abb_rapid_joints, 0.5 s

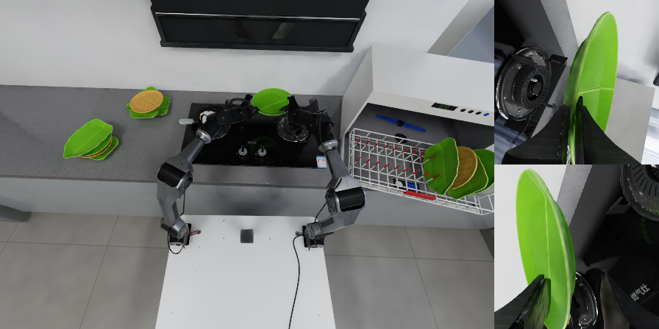R joints 13 89 -90 13 45 72, 432 -154 211, 72 33 -61, -53 -30 -79, 40. L joints -28 106 -99 -42 29 -51, 460 -28 199, 62 -67 -41, 33 -24 91, 6. Camera -177 6 865, 48 0 -88, 1 -100 1
T_ROB_R: MoveAbsJ [13.4,88.7,-90.1,13.4,44.5,72.3], vmax, fine, tool0;
T_ROB_R: g_MoveTo 39.9;
T_ROB_L: MoveAbsJ [-28.5,105.5,-99.4,-41.7,28.5,-51.4], vmax, fine, tool0;
T_ROB_L: g_MoveTo 5.8;

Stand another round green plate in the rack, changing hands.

T_ROB_R: MoveAbsJ [13.6,90.9,-90.8,13.7,42.6,71.5], vmax, fine, tool0;
T_ROB_R: g_MoveTo 40.4;
T_ROB_L: g_MoveTo 0.0;
